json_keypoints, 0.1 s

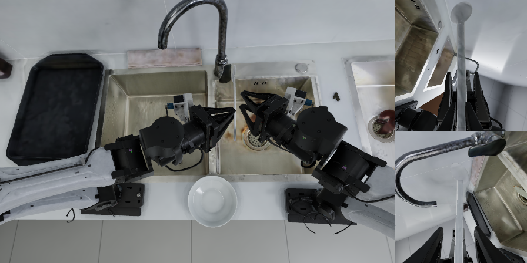R 224 -74 216, 70 66 -28, -36 -2 -93, 42. L 187 -35 228, 56 -79 -24, 36 -3 93, 14. Camera 0 1 710, 29 7 -96, 3 -100 -6
{"right": {"points": [139.9, -152.5, 250.5, 234.7, -72.9, 245.2, 212.3, -74.2, 187.4]}, "left": {"points": [120.3, 60.0, 257.3, 193.2, -35.9, 244.1, 181.1, -34.9, 212.7]}}

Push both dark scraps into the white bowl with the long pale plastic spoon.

{"right": {"points": [140.0, -152.8, 250.6, 234.5, -73.0, 245.1, 212.4, -74.3, 187.8]}, "left": {"points": [119.7, 58.7, 264.5, 191.3, -36.7, 248.1, 184.3, -36.6, 229.4]}}
